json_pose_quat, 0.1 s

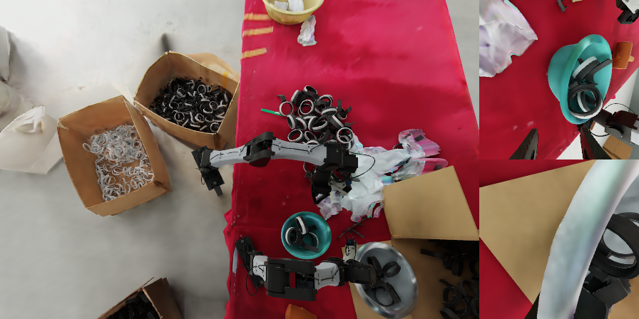R 361 -444 64, 54 -39 -75, 63 -40 66, 21. L 339 -122 142, -34 -56 -76, -48 -59 65, 43. Camera 0 -114 1103, 13 27 -95, 90 -44 0
{"right": {"position": [0.361, -0.444, 0.064], "rotation": [0.319, 0.823, 0.445, 0.154], "gripper": 0.021}, "left": {"position": [0.339, -0.122, 0.142], "rotation": [0.340, 0.889, -0.297, -0.077], "gripper": 0.043}}

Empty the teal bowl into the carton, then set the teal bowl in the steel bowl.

{"right": {"position": [0.371, -0.450, 0.078], "rotation": [0.341, 0.814, 0.437, 0.174], "gripper": 0.000}, "left": {"position": [0.339, -0.123, 0.142], "rotation": [0.342, 0.888, -0.298, -0.079]}}
